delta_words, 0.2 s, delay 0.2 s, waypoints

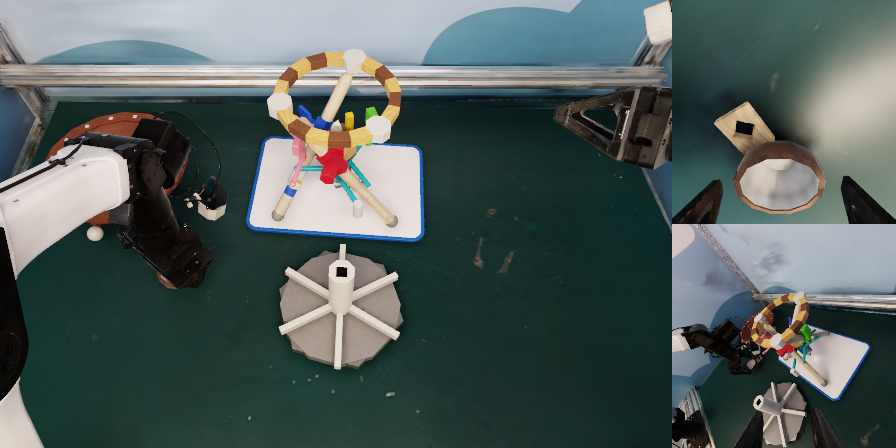R 248 357 368, -74 36 57, 67 49 56, 31. L -235 659 355, 0 100 2, 78 2 -62, 88. Camera 703, 1 84 54, 100 -1 0

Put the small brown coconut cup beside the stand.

R right 1 down 1 tipaway 0 open 1 L down 17 near 1 tipnear 2 open 1
